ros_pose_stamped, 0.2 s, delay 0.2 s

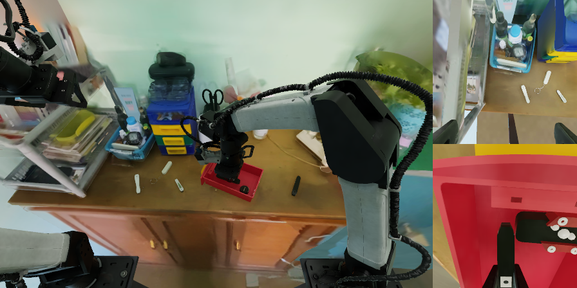R 263 -36 40, -2 -2 -100, 94 -35 -1, 14. L 273 354 320, 47 0 -88, -1 -100 0, 94. Camera -79 -4 555, 69 2 -72, 1 -100 -1
right_pose: {position: {x: 0.2631, y: -0.0356, z: 0.0396}, orientation: {x: 0.823, y: 0.568, z: -0.014, w: 0.002}}
right_gripper: {position: 0.0142}
left_pose: {position: {x: 0.2726, y: 0.3539, z: 0.3203}, orientation: {x: 0.970, y: -0.003, z: 0.244, w: 0.002}}
left_gripper: {position: 0.0940}

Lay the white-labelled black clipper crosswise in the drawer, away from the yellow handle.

right_pose: {position: {x: 0.2643, y: -0.0479, z: 0.0647}, orientation: {x: 0.970, y: 0.242, z: -0.010, w: 0.001}}
right_gripper: {position: 0.0085}
left_pose: {position: {x: 0.2726, y: 0.3538, z: 0.3204}, orientation: {x: 0.970, y: -0.003, z: 0.244, w: 0.002}}
